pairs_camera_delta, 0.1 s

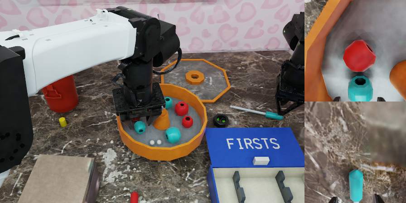R 345 11 694, -1 72 70, -37 65 -67, 37. L -30 46 600, -1 66 75, 97 -17 16, 36. Camera 543, 0 -71 -70

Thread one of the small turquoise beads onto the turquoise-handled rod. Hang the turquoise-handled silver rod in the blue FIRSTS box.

R: position x=-2 y=+13 z=+13 rotation rx=+0.0 ry=-1.1 rz=-1.1 grip=-1 | L: position x=+1 y=+3 z=+8 rotation rx=+0.9 ry=+0.0 rz=-0.5 grip=+1
